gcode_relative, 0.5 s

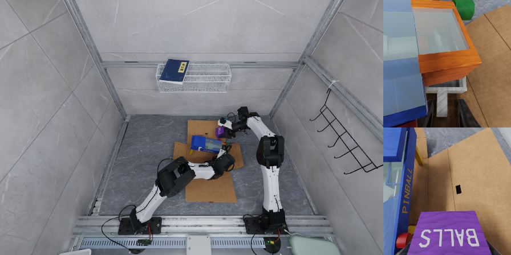R 505 -131 88, 8 77 -63, 100 -9 2, 58. L 357 -130 16, 73 -28 -63, -34 -94 3, 30. Camera -114 64 889, 64 -1 -77, 0 -100 1

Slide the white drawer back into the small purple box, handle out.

T1 G91 G1 X0.0 Y0.0 Z0.0 A0.0 B0.0 C0.0 S47.0
T2 G91 G1 X0.3 Y0.2 Z-0.2 A0.0 B0.0 C0.0 S30.0
